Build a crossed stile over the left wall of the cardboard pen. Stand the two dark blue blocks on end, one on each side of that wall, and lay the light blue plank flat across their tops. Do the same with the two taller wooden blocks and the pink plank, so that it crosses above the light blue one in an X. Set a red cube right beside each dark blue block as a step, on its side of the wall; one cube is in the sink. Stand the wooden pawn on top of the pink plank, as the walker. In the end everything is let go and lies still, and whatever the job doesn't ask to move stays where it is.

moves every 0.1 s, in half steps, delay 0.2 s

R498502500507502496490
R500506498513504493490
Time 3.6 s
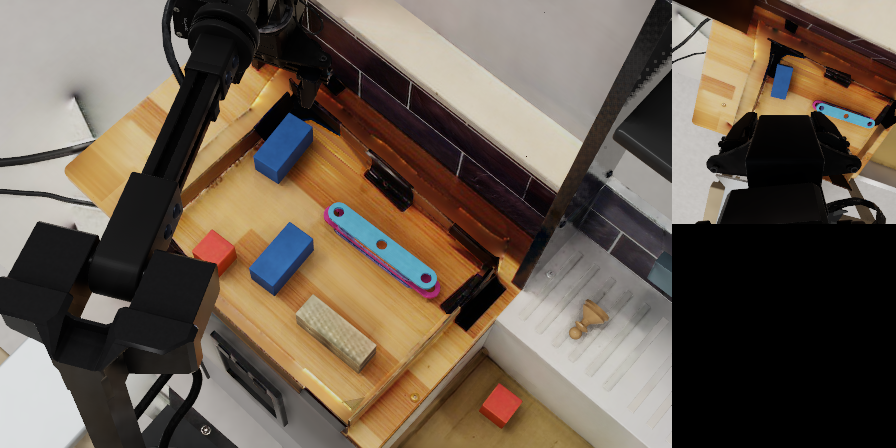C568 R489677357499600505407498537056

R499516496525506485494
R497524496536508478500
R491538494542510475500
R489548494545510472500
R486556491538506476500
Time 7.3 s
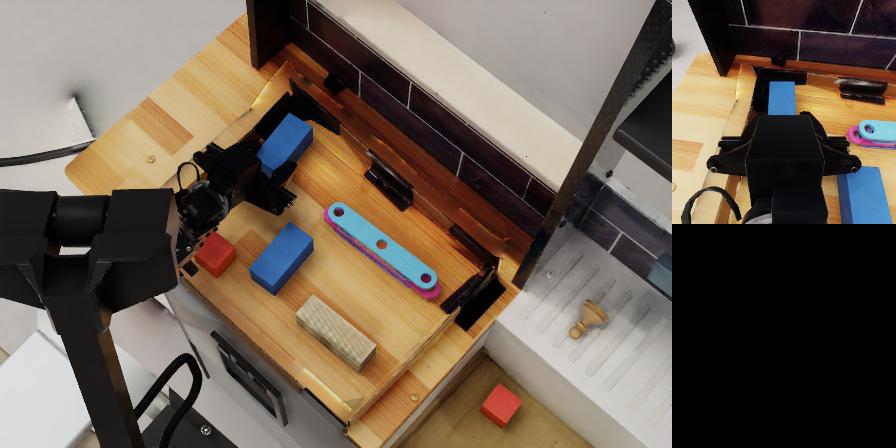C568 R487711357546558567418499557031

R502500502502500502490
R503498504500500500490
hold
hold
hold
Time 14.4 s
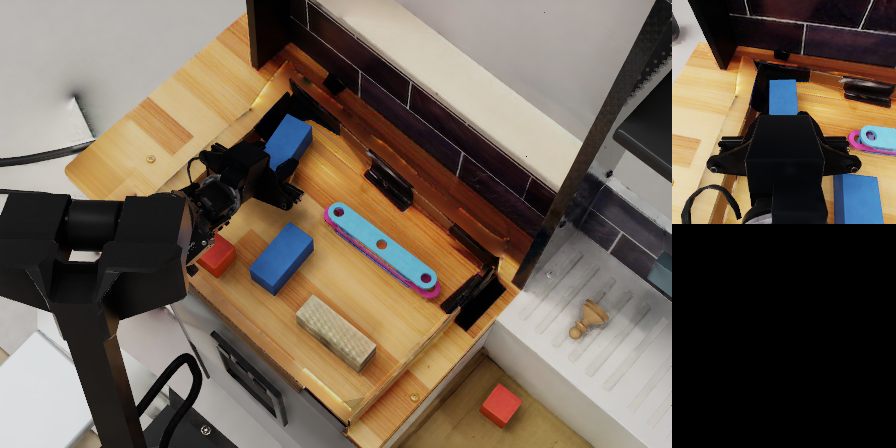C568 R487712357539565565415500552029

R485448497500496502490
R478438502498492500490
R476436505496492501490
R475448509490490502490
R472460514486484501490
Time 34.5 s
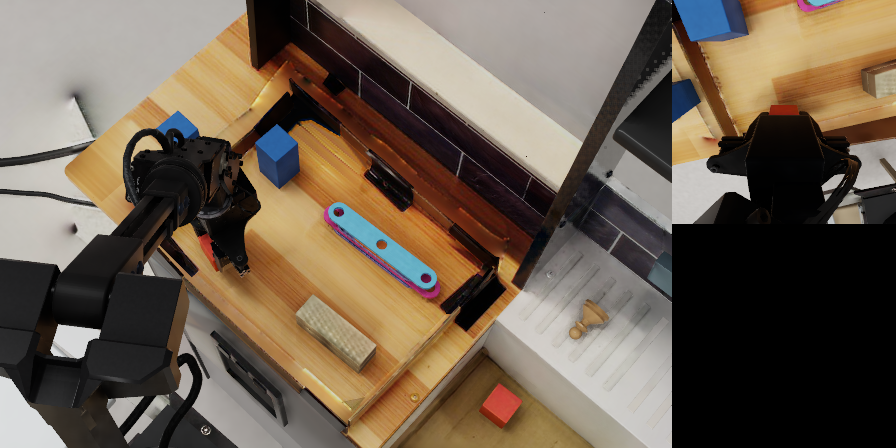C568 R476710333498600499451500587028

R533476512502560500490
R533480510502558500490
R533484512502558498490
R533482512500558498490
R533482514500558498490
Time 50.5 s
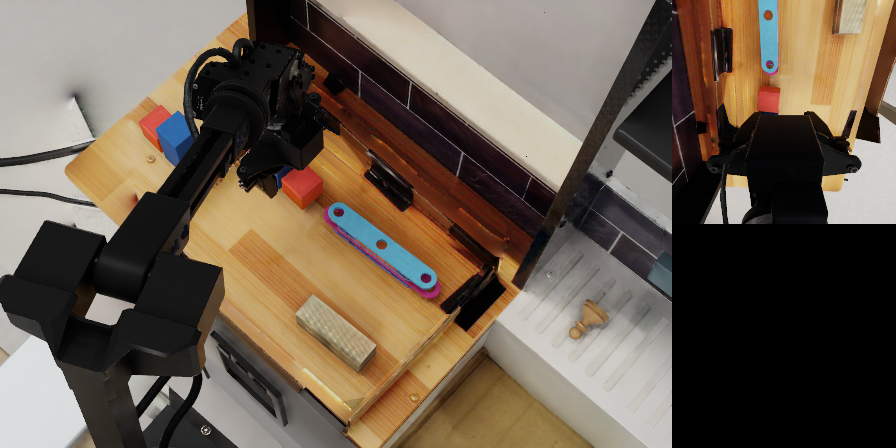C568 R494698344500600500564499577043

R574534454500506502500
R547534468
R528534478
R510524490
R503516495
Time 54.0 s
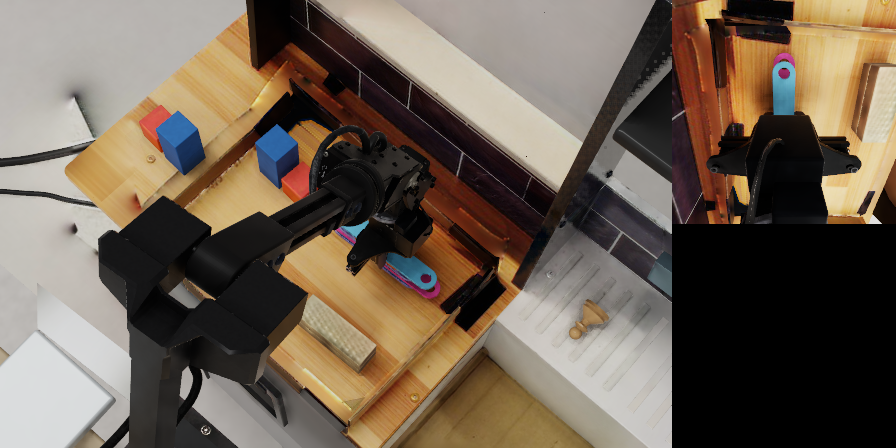C568 R514713332500600501565499576020

R456422533504470497490
R434416546504460497490
R415434562504456497490
R406454568502458498490
R405474566500460498490
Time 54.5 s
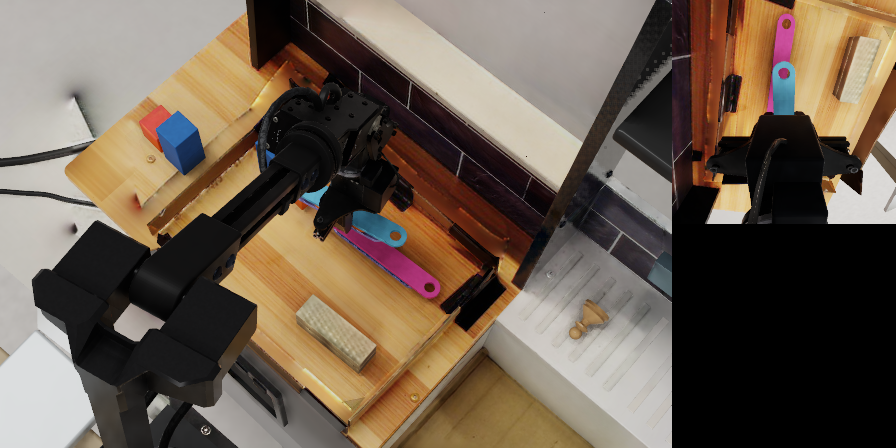C568 R503699338498600500549501587020

R410484567502464498490
R425498554500470498490
R438504545500476498490
R457510531500486500490
R474512524502490500490
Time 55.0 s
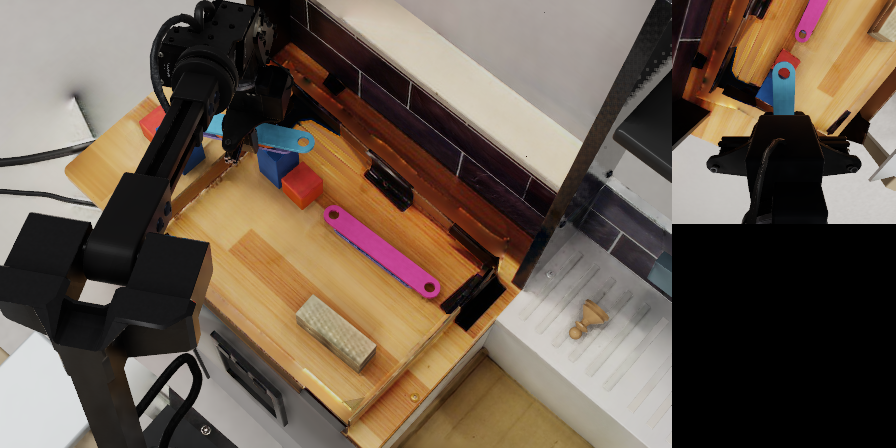C568 R482694354498600501522499597020

R490510512
R496510503
R502504502
hold
hold
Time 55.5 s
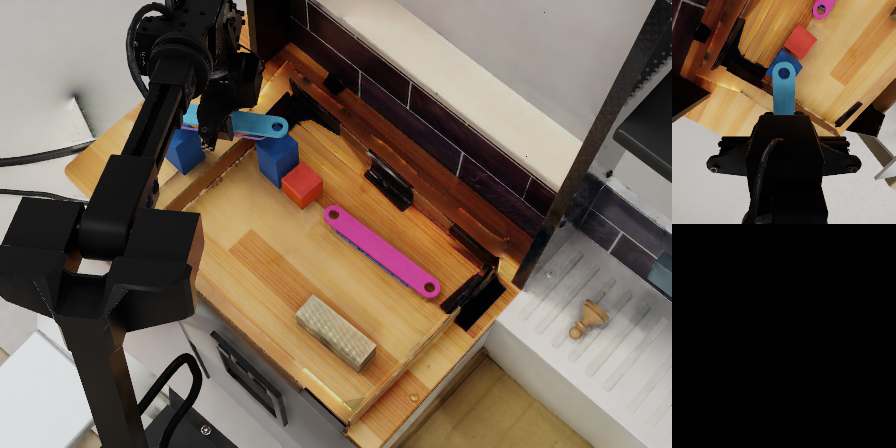C568 R477697358498600501517499599020

hold
R500506502
R500512502
R500518498
R502522498498498498490
R502516498
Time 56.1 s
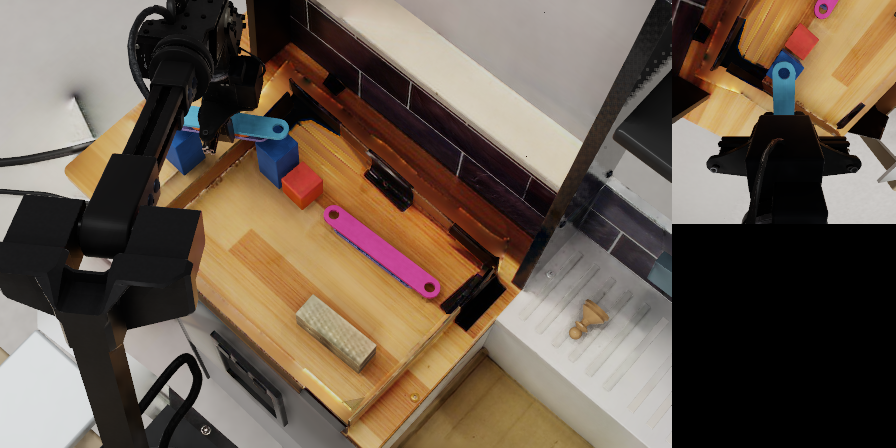C568 R477698358498600502517499599020

R500510500
R502502502500500498515
R502500502502500498515
R500500500502498498510
hold
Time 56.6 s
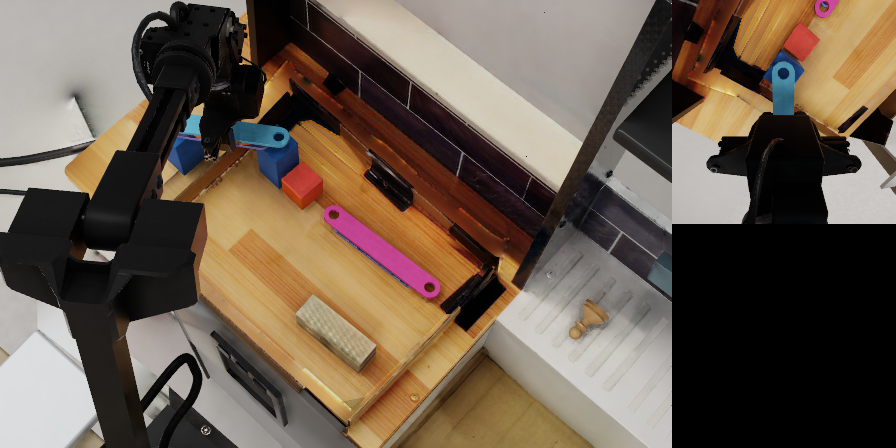C568 R477701358498600501517499599028

hold
hold
hold
hold
hold
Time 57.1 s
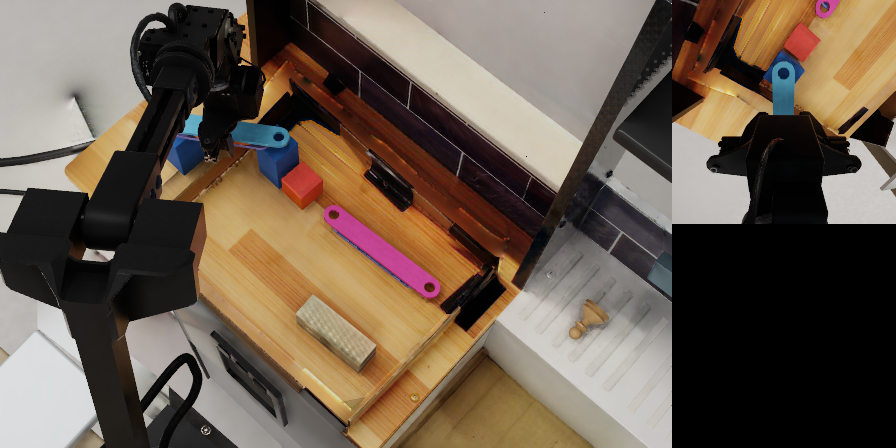C568 R477702358499600501517499599034

hold
R502488502
R502474502
R507466493501506506515
R514456487504510511515
R528460466513518524509
R538466447519524533500
R559484421522534536500
R568496404522538540500
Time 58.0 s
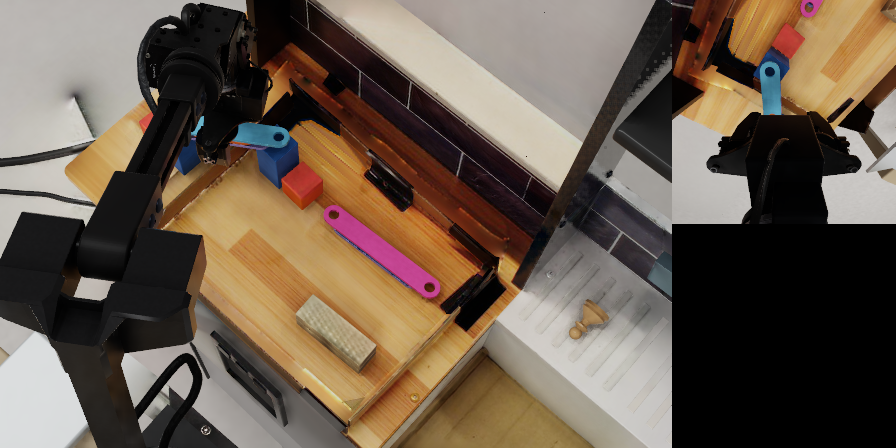C568 R478695353489599505521498598049

R573510389519540545500
R573514389522540547500
R568520394517540545500
R566524401517540543500
R557524419515534536500
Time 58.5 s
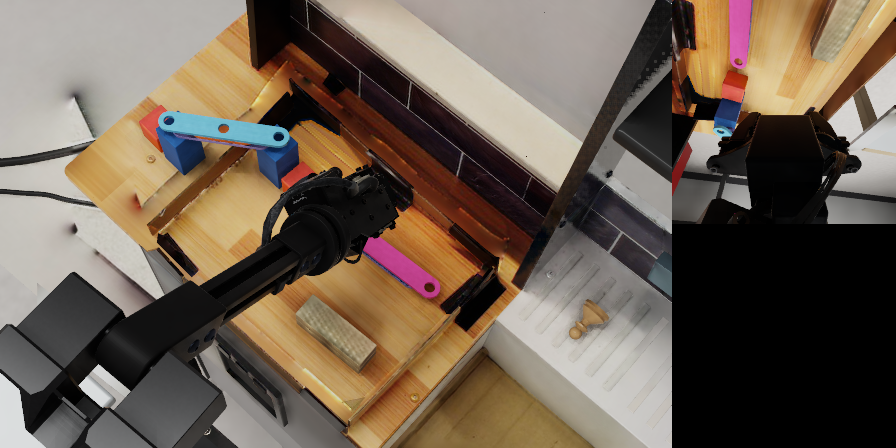C568 R492697328457586528547494588049

R547526431510530531500
R534524454508520521500
R523524473506514511500
R512518487505508505500
R507512496502506502500
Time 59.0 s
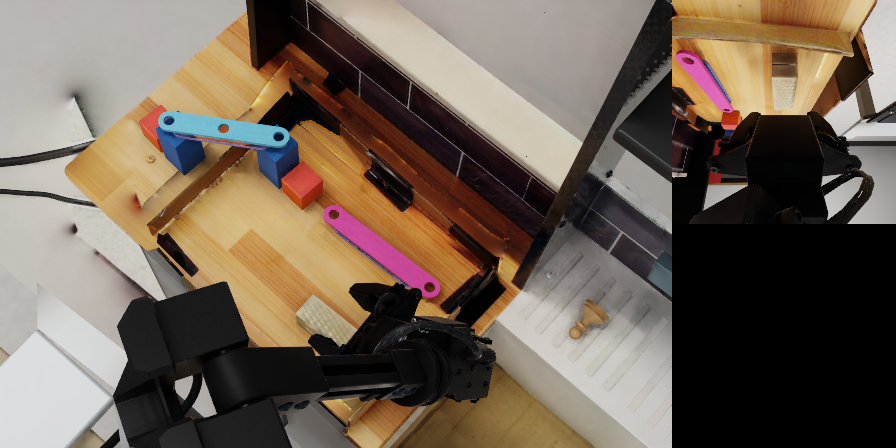C568 R503704311446572544563500577049

R504504501
R504502501
hold
R504500501
hold
R504500501
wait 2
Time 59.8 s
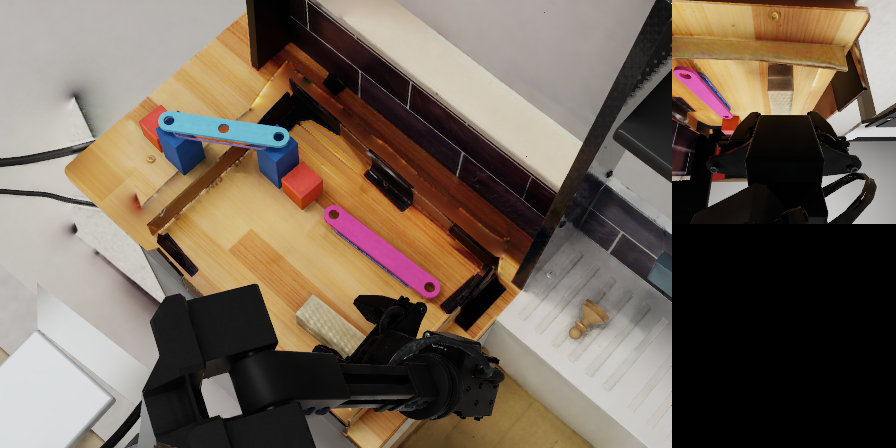C568 R504706310445570546565501576049

hold
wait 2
R500506502
R500514500
R498524500
R498528500
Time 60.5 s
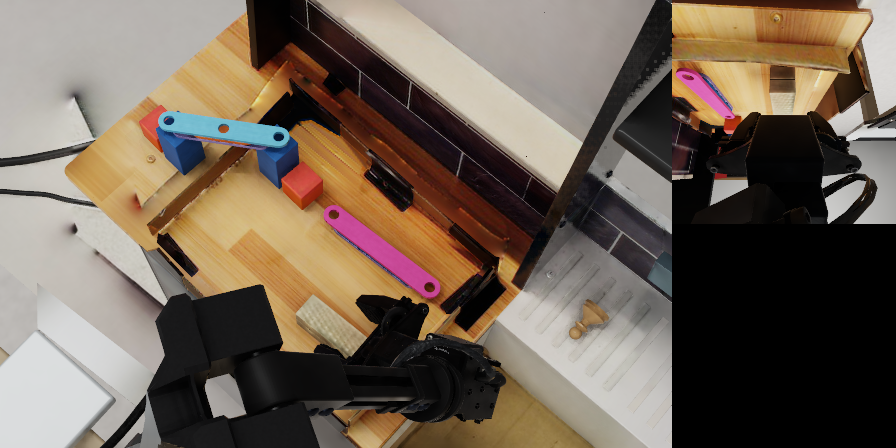C568 R504707310446570547565500576049

R498522498
R498512498
R498506500500500502465
R498502500500500500465
R500500500500500500479
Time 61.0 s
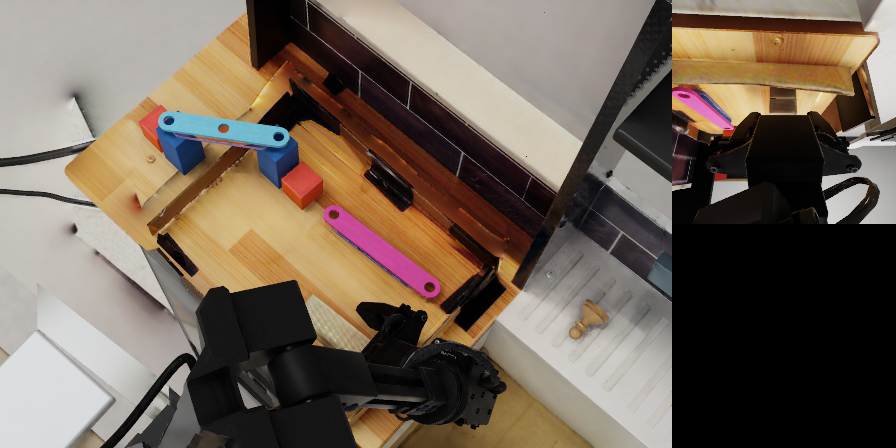C568 R504711310446570547565500576042

R500500498500502500491
R500500500500502500491
R500500500500500500491
hold
hold
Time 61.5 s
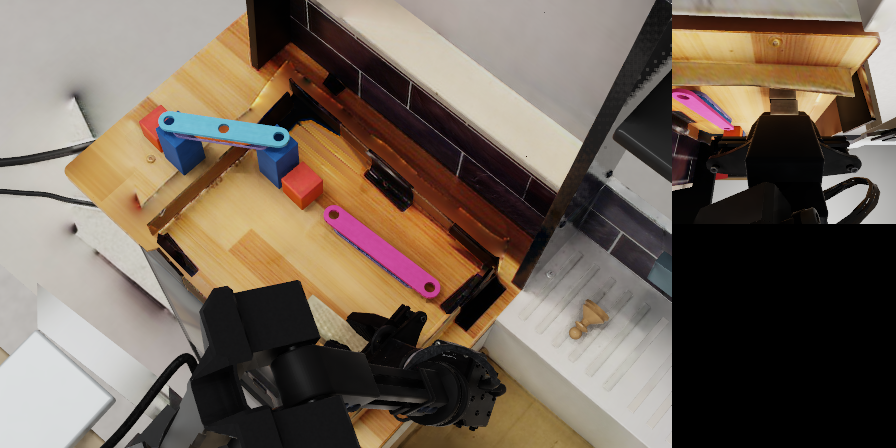C568 R504711310445569547566500575024

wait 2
R494490501498496500490
R489480504498494500490
R487466517490496490490
R487456525483498479490
R473444550475494466490
R463438569469496457490
R448430586466488454490
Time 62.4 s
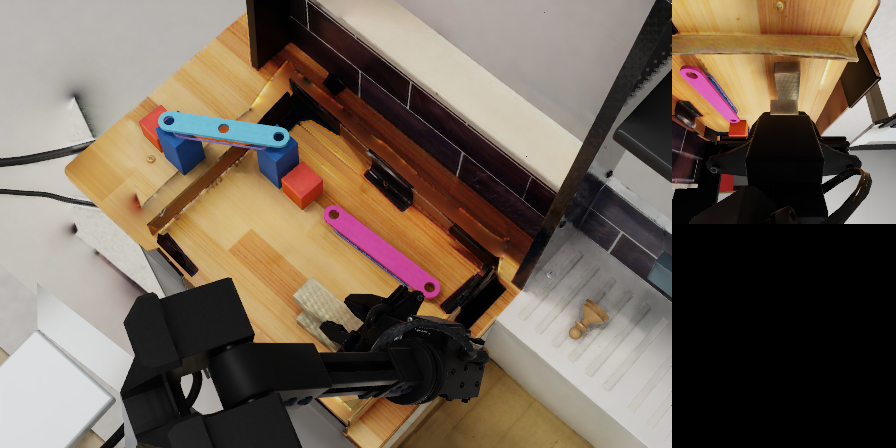C568 R503705314453578543570502572024

R438428594465486456490
R431432602467486456490
R427438603463486457490
R423448603461488459490
R425462605459490457490
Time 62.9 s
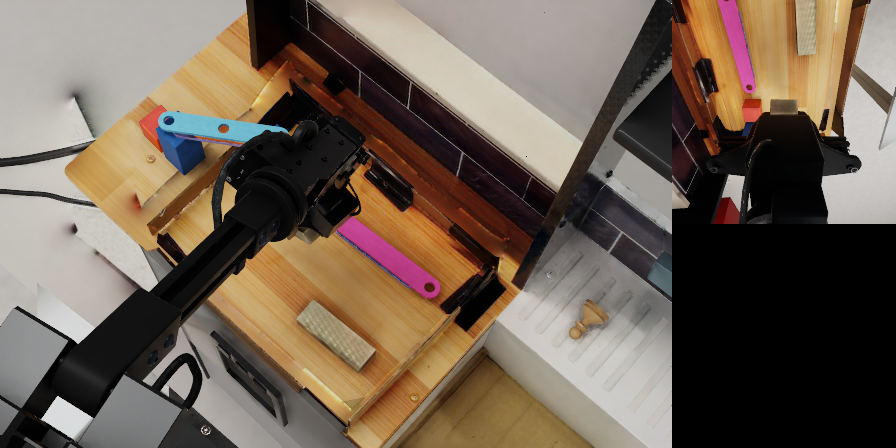C568 R493689334488599511572501569024

R425480605459490457490
R427494605461492457490
R433516593461496459490
R439532584461498461490
R459552559468496464490
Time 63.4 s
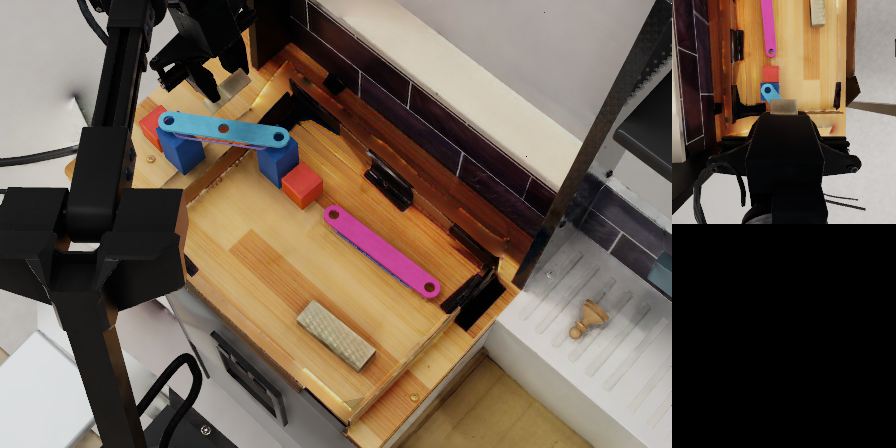C568 R478679359525594476571500571024

R474568542479492468490
R499572516479498476490
R519570502482504481490
R519560494486506491490
R511548496491506498490
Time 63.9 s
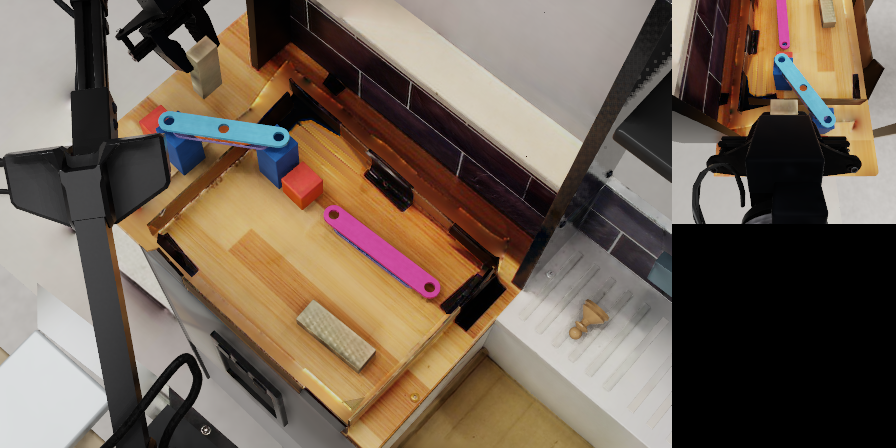C568 R472692371548577457569497573024

R504528497496504499490
R504516497
R502504500
hold
hold
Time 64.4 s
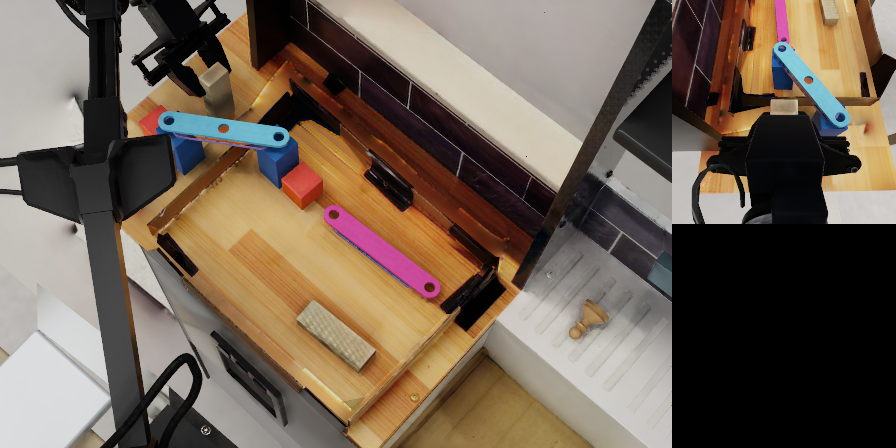C568 R474701370549572452569500572024

hold
hold
hold
hold
R500506500
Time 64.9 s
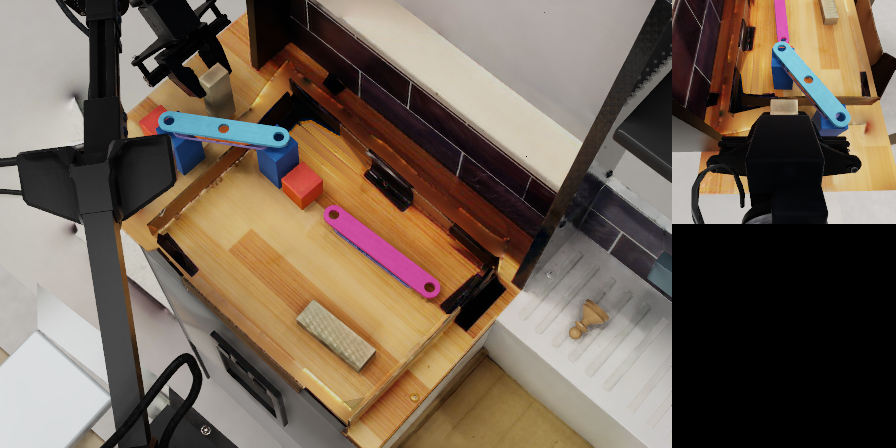C568 R474701370550572452570500572024

R500514500
R500520500
R498522500
R500518500
R500512500
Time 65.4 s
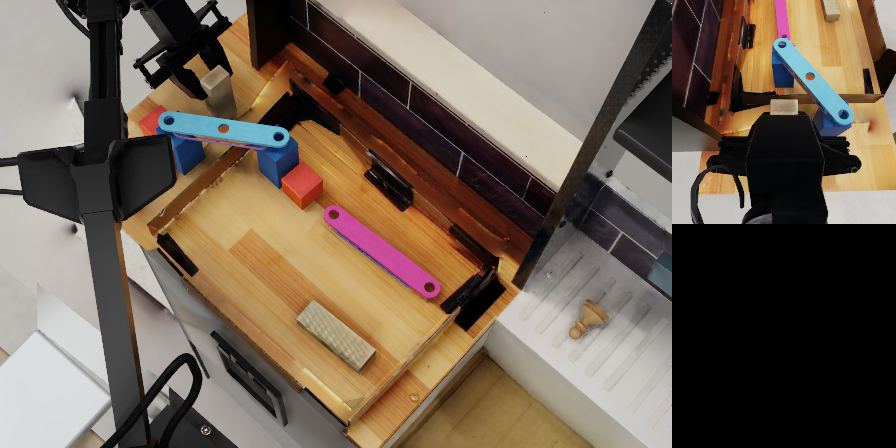C568 R474702370550572453570499571024

R500508500498500500516
R500506498498500498516
R500504498498500500511
hold
hold
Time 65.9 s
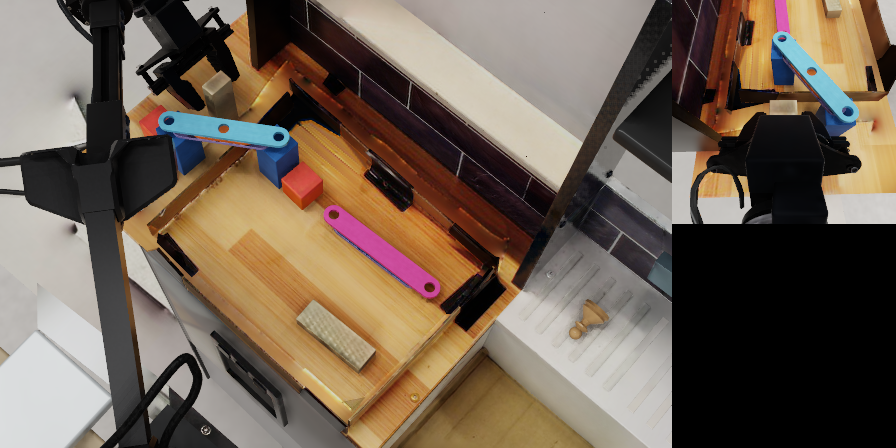C568 R474705370550572452570499571038

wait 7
R494492501500498498500
R489482504497496496500
R484468511508492498500
R484458520519488502500
R486444509513492502510
R483434497504496499510
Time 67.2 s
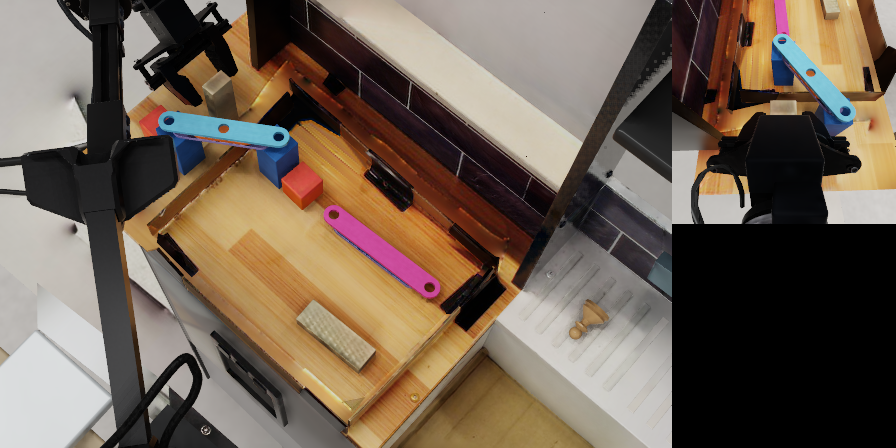C568 R473702371550573453570499572039

R500444471498502498506
R517452452496504499500
R534462424
R540472404500500500500
R553484387500500498500
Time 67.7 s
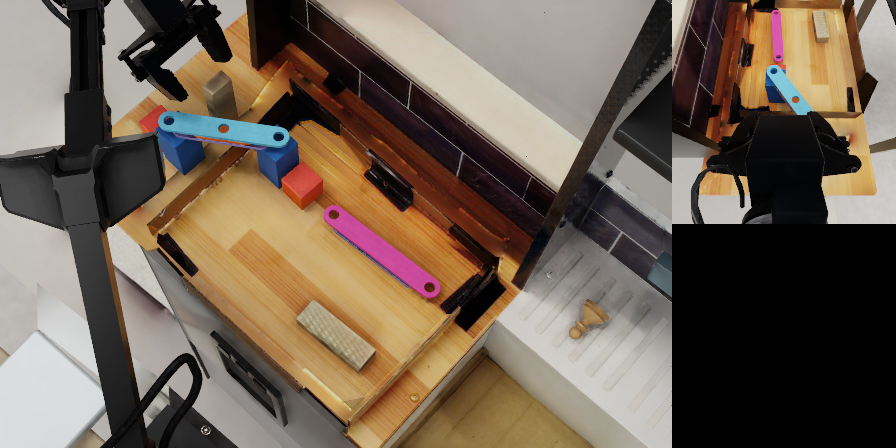C568 R473692364552572454568498573049

R564498383504498497500
R568516382
R565528387502498500500
R562534395
R558538403
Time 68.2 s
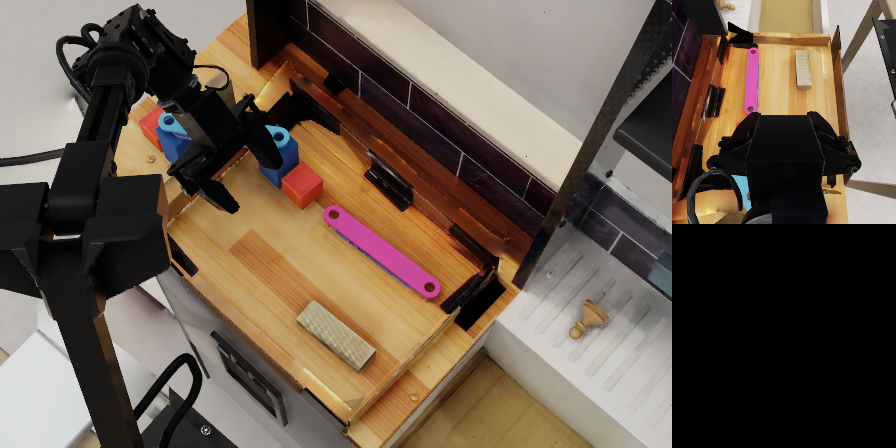C568 R486694337552572454566500575049

R549534421
R542530434
R528530456
R518530470500500498500
R509520486
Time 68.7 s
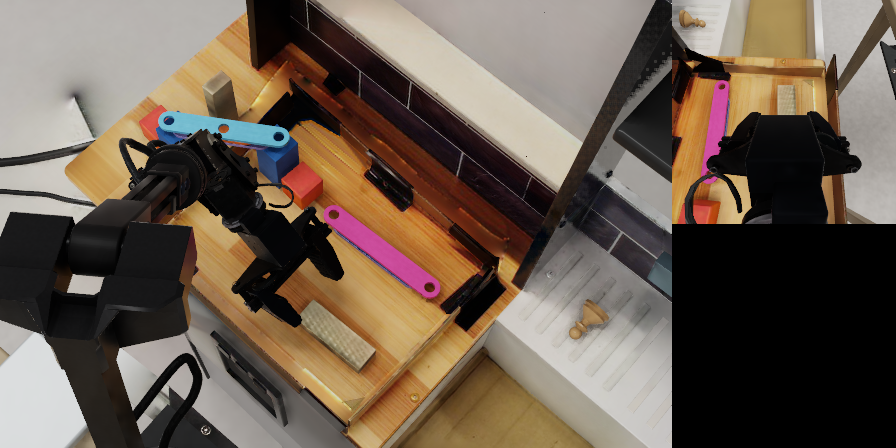C568 R499704316553572454566500575049

R505512493
R504506497
hold
hold
hold
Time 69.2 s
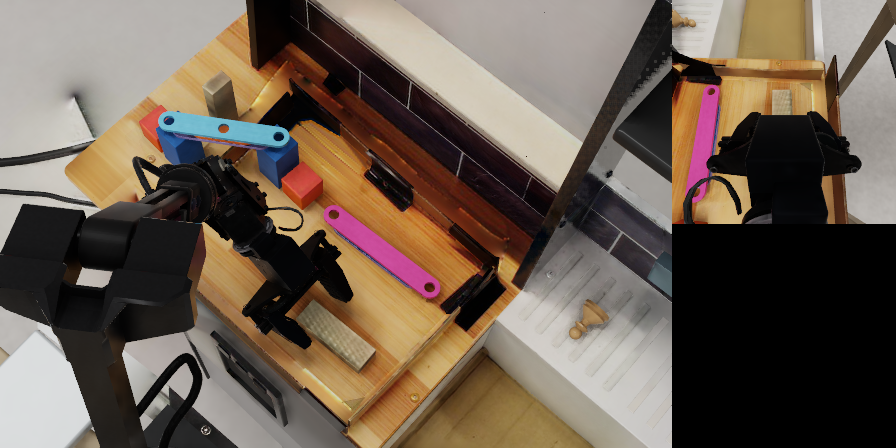C568 R500708313553571455566499575049

hold
hold
hold
R500506502
R500514500
R500524498
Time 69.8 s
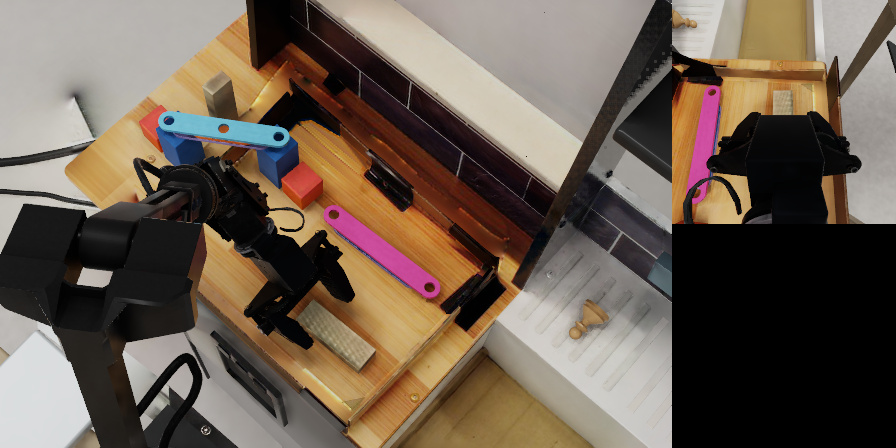C568 R500708313554571455565498576049

R500528500
R500520498
R500510500
R500504502500500500465
R500502502500500500465
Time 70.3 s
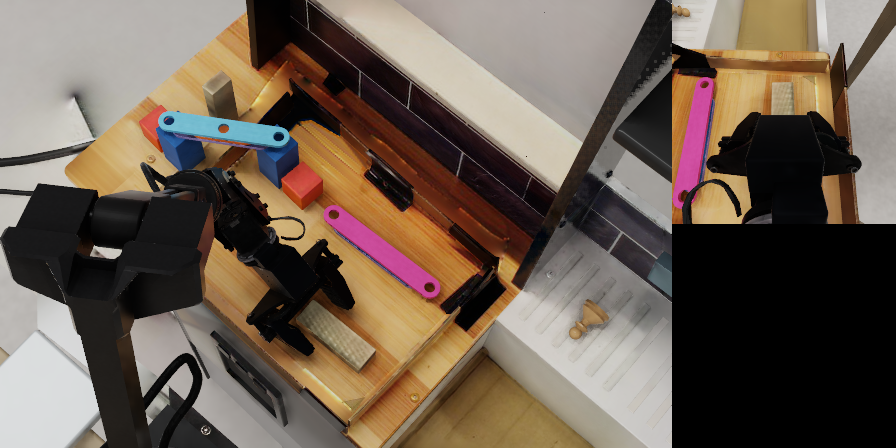C568 R500713313554571455565499576049

R500500502500500500479
R498500502500500500490
R498500500500500500490
R500500500500500500491
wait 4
R498490498500502502490
R497482496
R495472505510502510490
R495464513518500519490
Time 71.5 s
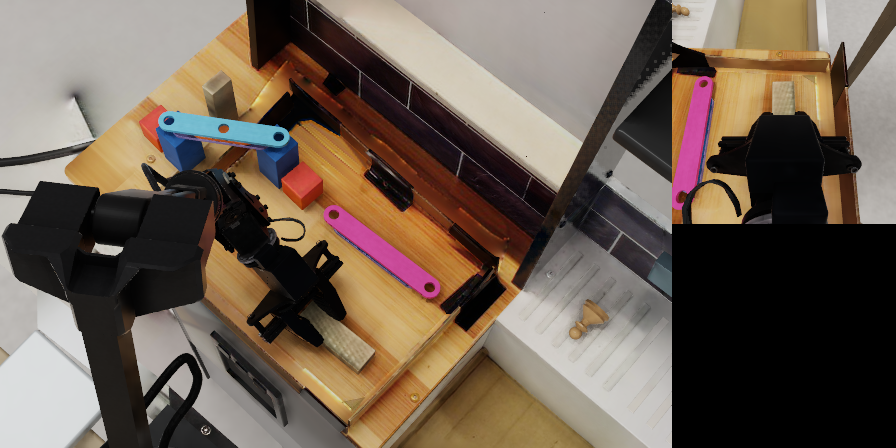C568 R501713313554571455565499576024

R488458523530504529490
R484458532540504535490
R481458538544504538490
R480462541542504538490
R479466545544504538490
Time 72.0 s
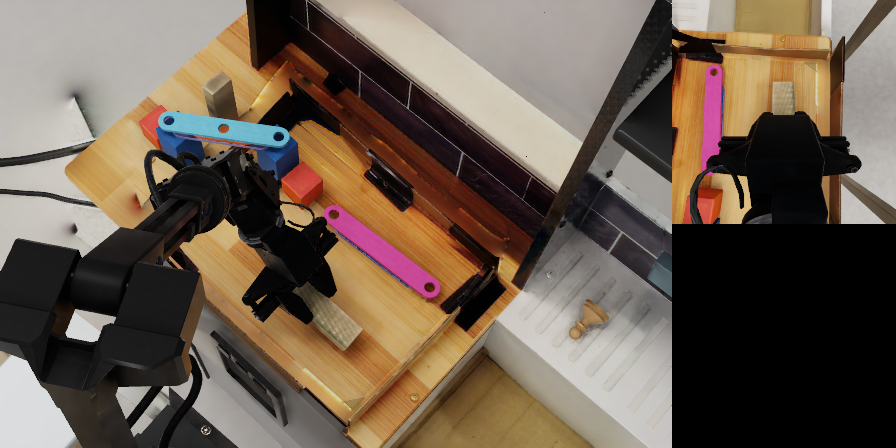C568 R497706318535589470565500576024

R479470547544504538490
R479474547543504540490
R479476547543504540490
R478484543541506539490
R479490539537506540490
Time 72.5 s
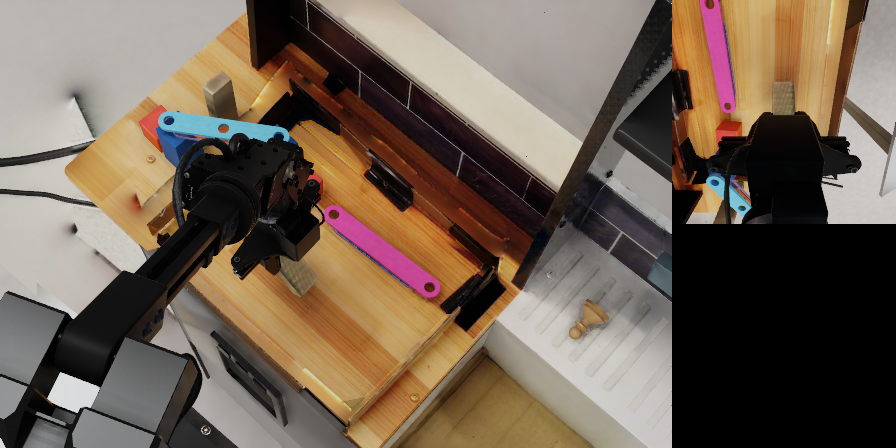C568 R490702328497600504567500575024

R477492537537504541490
R477494535537504541490
R478498533533504540490
R480502531530504539490
R484508520520502529490
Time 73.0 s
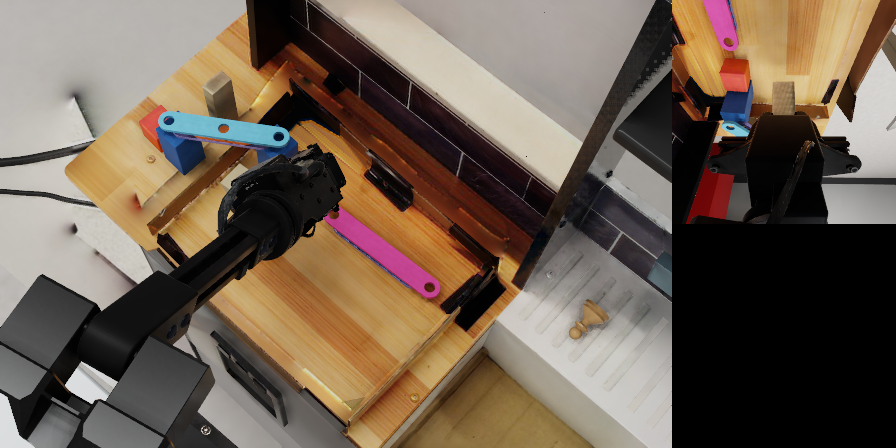C568 R483699340462584538569497573024

R488514513512502518490
R493512507506502509490
R497510505502502502490
R496504503
R496500501
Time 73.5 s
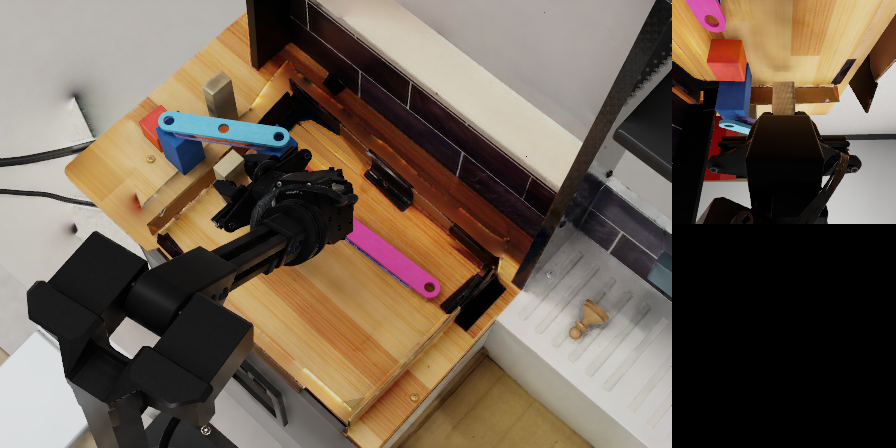C568 R480701345450571549570500571024

hold
hold
R496498503
R496498503
hold
hold
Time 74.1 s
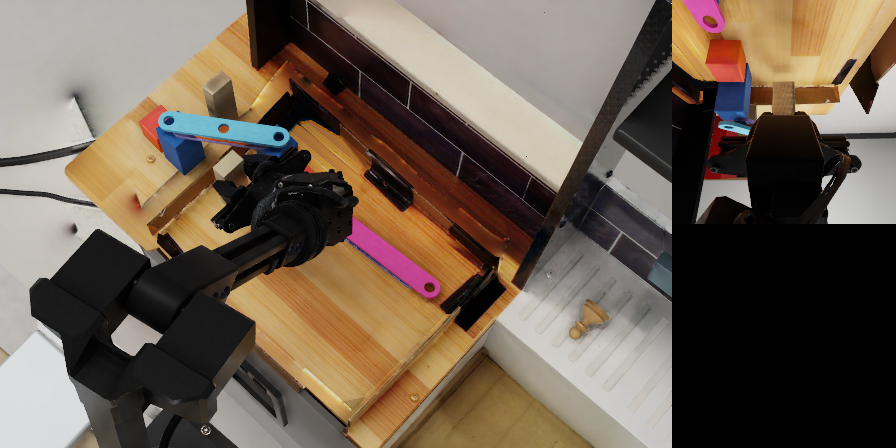C568 R479702345449570550570500571024

R500506500
R502512500
R502520500
R500524498
R500518498
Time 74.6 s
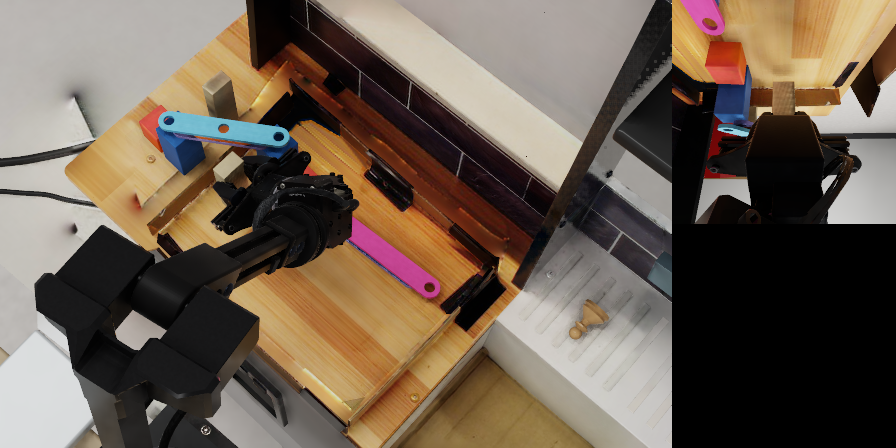C568 R479703345449570550570499572024

R500510498
R500504500498500500516
R500502500498502500516
R500500500500500500511
hold
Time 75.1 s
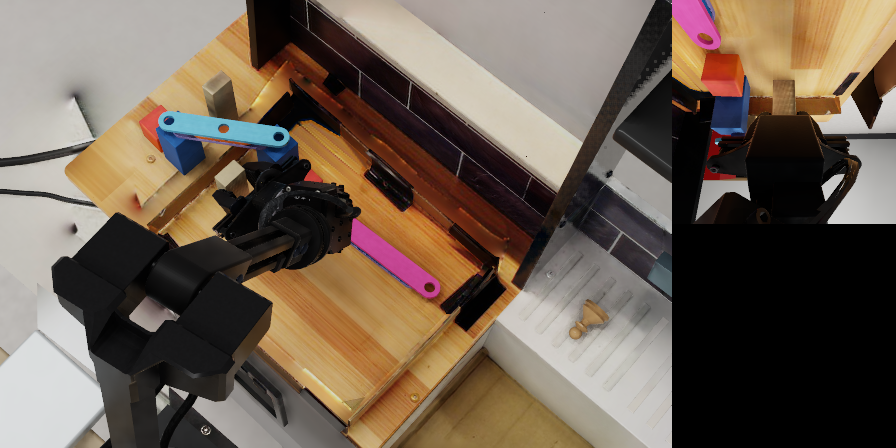C568 R479706345449570550570499572033

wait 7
R502490498
R503482493500496500500
R510468490500496498500
R520458488499498494500
R537464482490498482506
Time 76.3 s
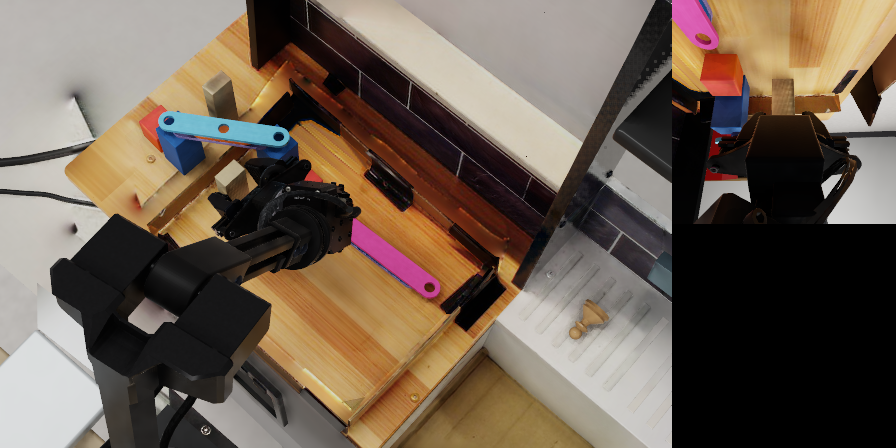C568 R479705344449570549570502571039

R549470478482498473506
R567492478474498464500
R583510477468496455500
R592524479467496456500
R593530483465496456500
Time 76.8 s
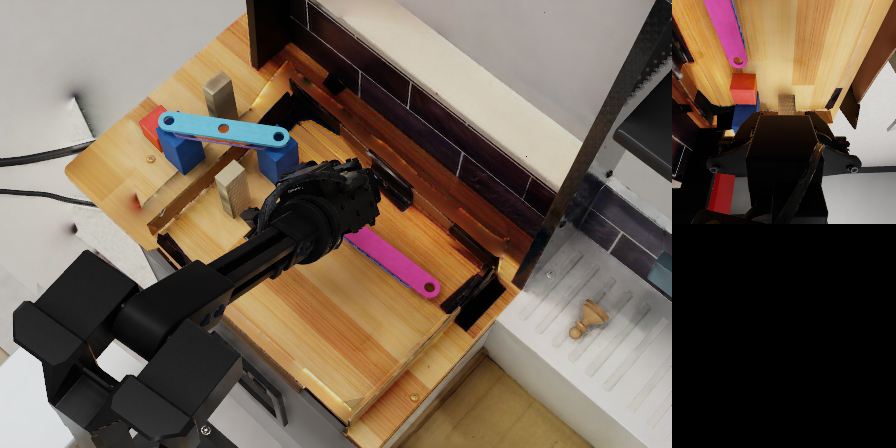C568 R490701338463587533568501573044

R579534488468496462500
R564534493473494467500
R544532495479494478500
R530528498489496486500
R518520498494498491500
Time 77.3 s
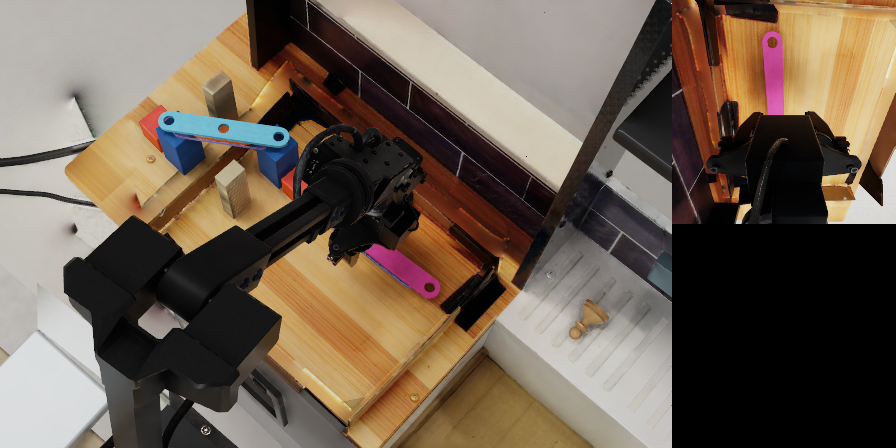C568 R510708333494600505566500575044

R510512498
R509504502
R506500501
R505498503
R505498503
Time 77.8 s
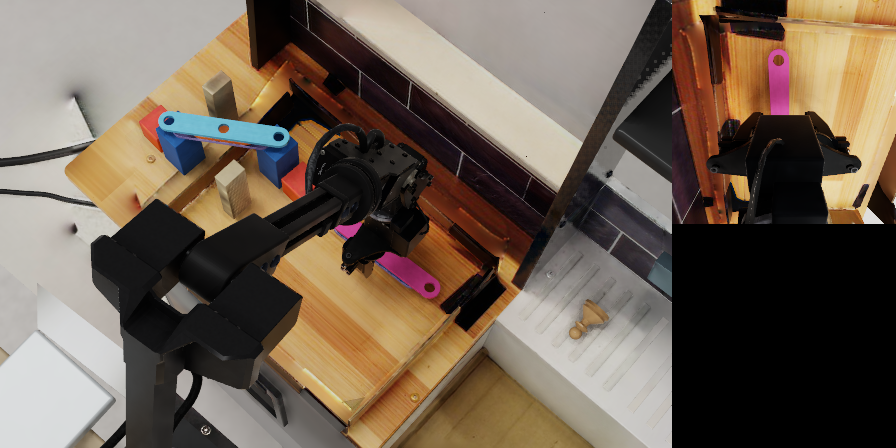C568 R512712332498600501565501576044

R507498503
R507498503
R504498501
hold
hold
hold
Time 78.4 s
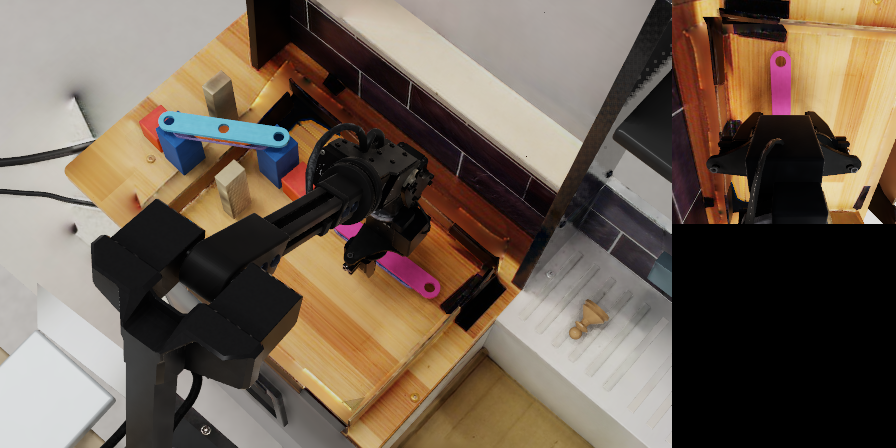C568 R513712332499600501565500576044

hold
R502508498500502500500
R501516496
R501522496
R499528496498502502500
R497522495
R497514495
R495506497500500502466
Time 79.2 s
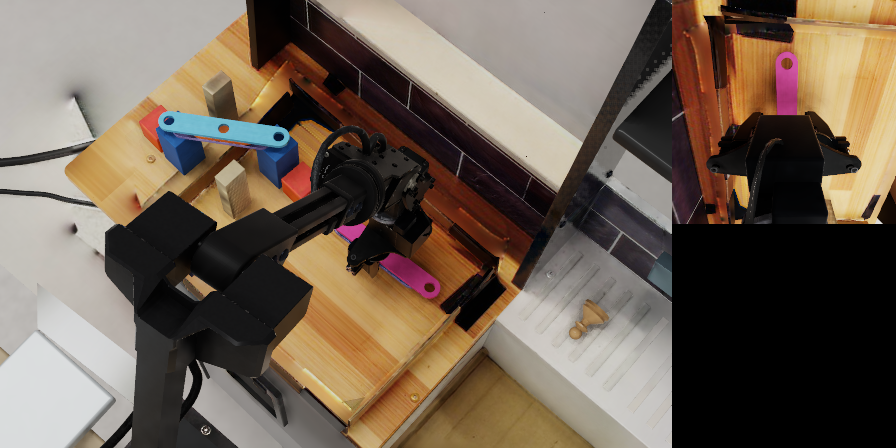C568 R514715333500600502565498576044

R495504497498500502466
R495504497498500502479
R495504497498500502490
R495502497500500502490
R497502496500500502490
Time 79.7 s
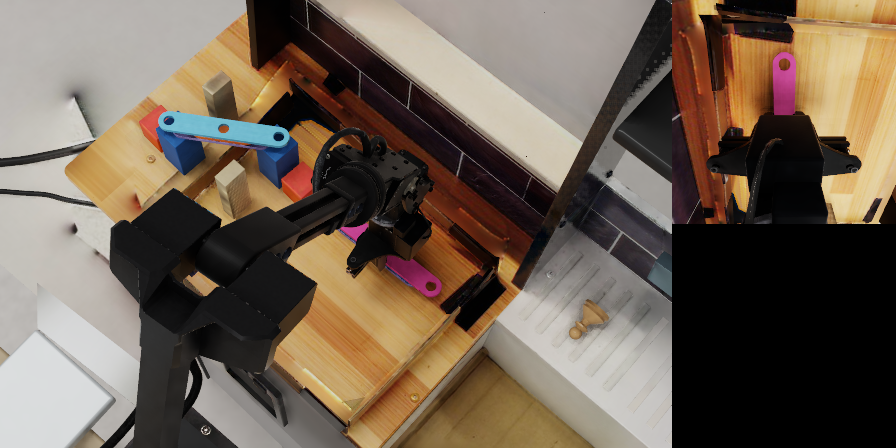C568 R514716333500600502565498576020

R498502498
R497502496
R497502496
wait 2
R500486500
R503472504502502500490
R496444511502510498490
R489418518502516498490
R473396538505528497490
R458386553505540495490
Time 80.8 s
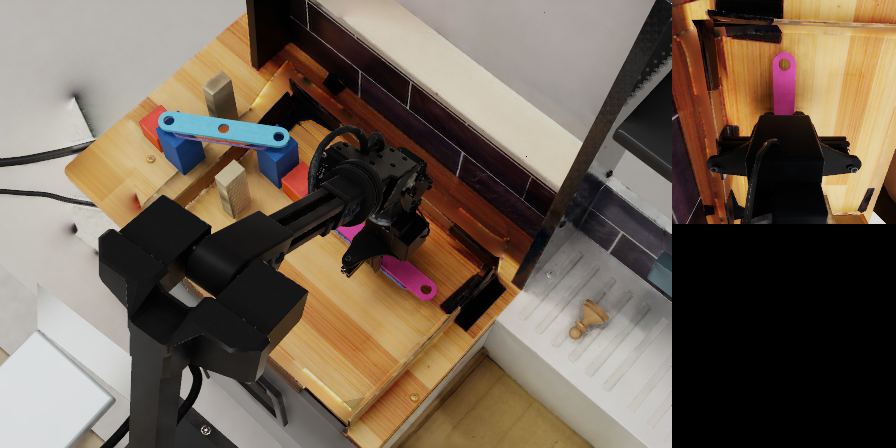C568 R513712331498600499569502572020

R425404570505542495490
R406428578507540494490
R393458575502536498490
R390476573502532498490
R404490560500524498490
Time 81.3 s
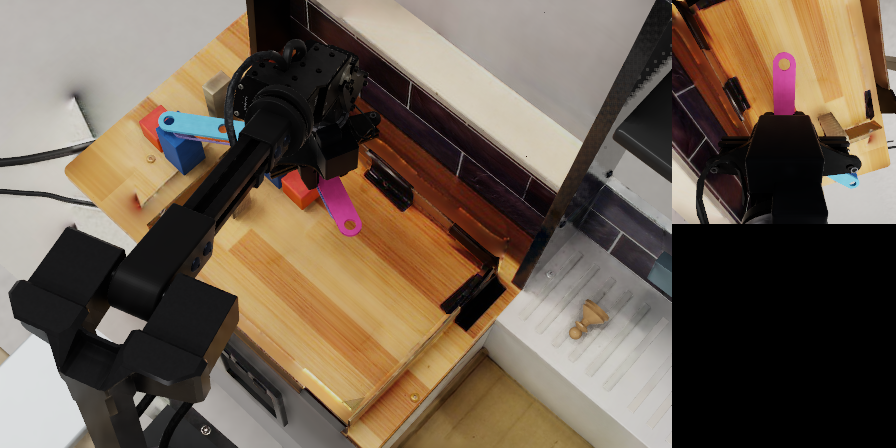C568 R497692344499600501593501537020

R418500549500518498490
R444506538502512498490
R461508530504506499490
R481508516
R491506508
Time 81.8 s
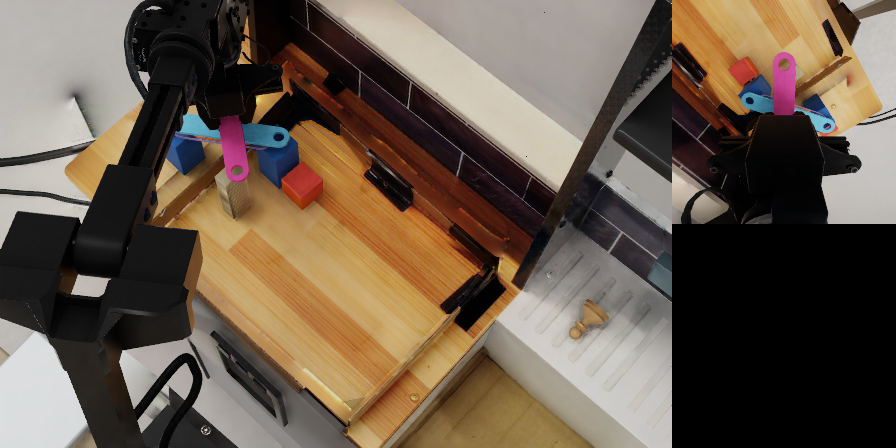C568 R478692355500600501599500517020

R497502505
R497498505
R497496505
R497494507
R497494507
